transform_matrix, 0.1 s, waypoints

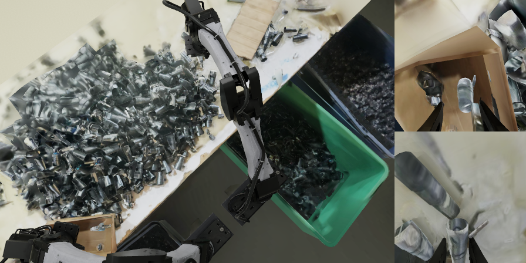R 485 -325 23, 12 -7 -99, -57 -82 -1, 24. L 309 390 60, 16 13 -98, 58 -82 -1, 42. Camera 135 20 993, 15 -14 -98, -69 -72 0
right matrix: 0.814 -0.568 0.124 0.485 -0.563 -0.823 -0.075 -0.325 0.145 -0.009 -0.989 0.023; gripper: 0.024
left matrix: 0.799 0.579 0.162 0.309 0.564 -0.815 0.133 0.390 0.209 -0.015 -0.978 0.060; gripper: 0.042

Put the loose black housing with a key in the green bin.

right matrix: 0.817 -0.565 0.118 0.484 -0.558 -0.825 -0.089 -0.326 0.148 0.006 -0.989 0.018; gripper: 0.019
left matrix: 0.800 0.575 0.172 0.310 0.561 -0.818 0.124 0.390 0.211 -0.003 -0.977 0.061
